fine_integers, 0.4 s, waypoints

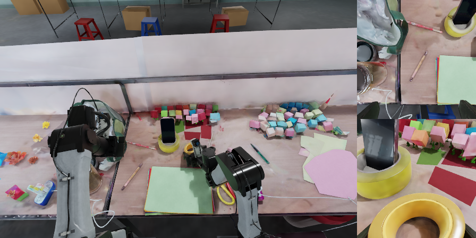R 433 -43 35, 81 46 -35, 49 -87 0, 83. L 272 271 314, 45 -1 -89, 1 -100 1, 92. Camera -78 12 860, 67 1 -74, -1 -100 -2
43273,-4250,3477,-22888,-6027,-15848,8311,27202,27095,31425,30473,115,7325,9220

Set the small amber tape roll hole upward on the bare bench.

42804,-4265,804,-23285,-6062,-15343,7686,27212,27094,31441,30469,114,7337,9220
